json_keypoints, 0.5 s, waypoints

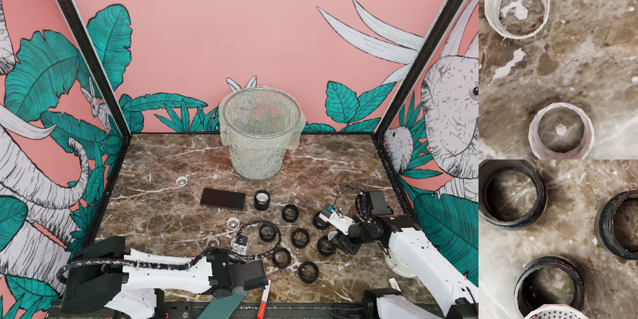R 211 -237 87, 28 31 -91, 76 -64 2, 43. L 109 76 55, 40 -12 -91, -29 -96 0, 60. Camera -141 64 890, 64 0 -77, 1 -100 0
{"right": {"points": [176.9, -275.0, 196.1, 186.8, -217.1, 86.8, 234.9, -257.7, 87.8]}, "left": {"points": [61.5, 90.2, 164.1, 97.5, 37.8, 54.9, 120.4, 114.0, 54.8]}}

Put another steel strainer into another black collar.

{"right": {"points": [177.3, -273.3, 190.9, 203.8, -228.7, 82.2, 219.0, -241.8, 82.3]}, "left": {"points": [63.1, 89.7, 161.4, 98.6, 37.9, 51.7, 121.6, 114.0, 52.0]}}
